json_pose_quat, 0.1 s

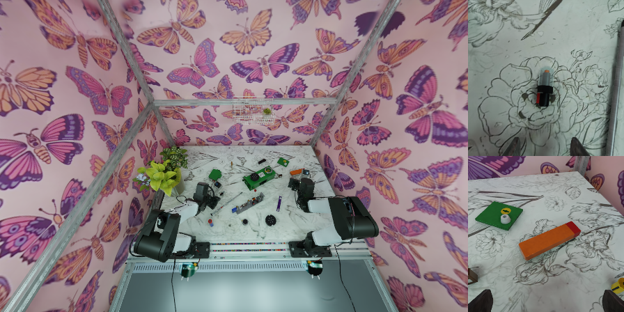R 365 -341 81, 86 -28 -43, -29 -96 5, 92. L 273 185 32, 49 -40 -78, -62 -79 3, 41. Camera -114 77 889, 65 0 -76, -1 -100 0
{"right": {"position": [0.365, -0.341, 0.081], "rotation": [0.100, 0.839, -0.108, 0.523], "gripper": 0.092}, "left": {"position": [0.273, 0.185, 0.032], "rotation": [0.121, 0.892, -0.303, 0.313], "gripper": 0.041}}

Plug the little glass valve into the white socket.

{"right": {"position": [0.365, -0.341, 0.082]}, "left": {"position": [0.284, 0.180, 0.054], "rotation": [0.133, 0.865, -0.324, 0.360]}}
